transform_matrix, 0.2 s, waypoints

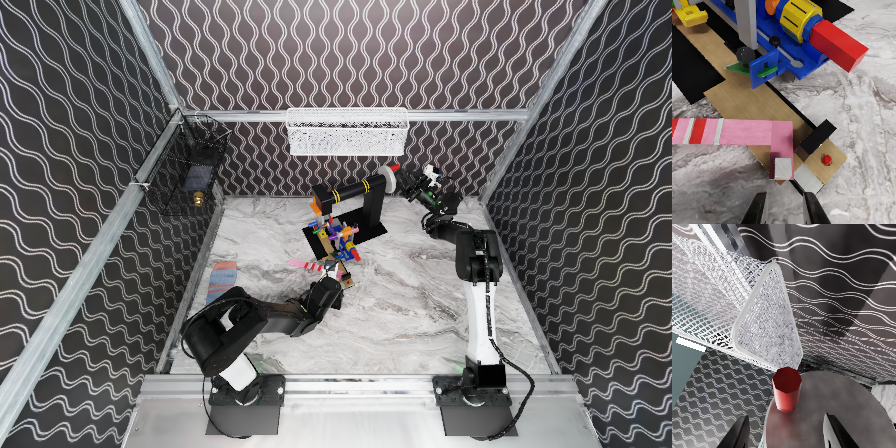R 621 -166 247, 60 72 35, 34 16 -93, 44. L 299 73 58, 76 -28 -58, -29 -95 8, 23. Camera -125 62 900, 63 0 -78, 0 -100 0
right matrix: 0.722 0.343 0.600 0.621 -0.675 0.164 0.719 -0.166 0.148 -0.925 0.350 0.247; gripper: 0.044
left matrix: 0.579 -0.291 0.762 0.299 -0.110 -0.953 -0.281 0.073 0.808 0.079 -0.584 0.058; gripper: 0.023

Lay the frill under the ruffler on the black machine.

left matrix: 0.576 -0.285 0.767 0.300 -0.108 -0.956 -0.274 0.073 0.811 0.075 -0.581 0.058; gripper: 0.022
